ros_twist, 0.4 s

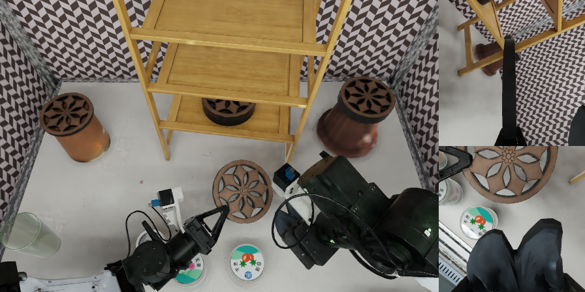R 167 -147 266, 28 24 -93, 67 -75 1, 73. L 222 -6 187, 70 -72 -4, -27 -31 91, 9. Camera 2 -8 830, 51 1 -86, 1 -100 -1

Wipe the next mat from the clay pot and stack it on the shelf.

right_twist: {linear: {x: 0.001, y: 0.001, z: -0.001}, angular: {x: 0.01, y: -0.02, z: 0.00}}
right_gripper: {position: 0.032}
left_twist: {linear: {x: -0.002, y: -0.005, z: 0.001}, angular: {x: 0.00, y: 0.00, z: -0.01}}
left_gripper: {position: 0.000}
